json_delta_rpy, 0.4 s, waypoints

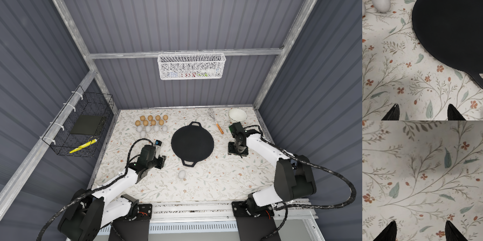R 279 -270 86, 18 -10 -98, -21 -98 6, 54. L 270 167 85, 62 -34 -70, -40 -91 8, 54. Camera -132 45 890, 64 0 -77, -2 -100 -2

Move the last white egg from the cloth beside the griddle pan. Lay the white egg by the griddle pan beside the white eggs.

{"right": {"position": {"x": 56.3, "y": -161.0, "z": -9.1}, "rotation": {"roll": -0.4, "pitch": -2.5, "yaw": 12.8}, "grip": 0.59}, "left": {"position": {"x": -96.7, "y": -78.2, "z": -9.6}, "rotation": {"roll": -3.0, "pitch": -1.7, "yaw": -9.7}}}
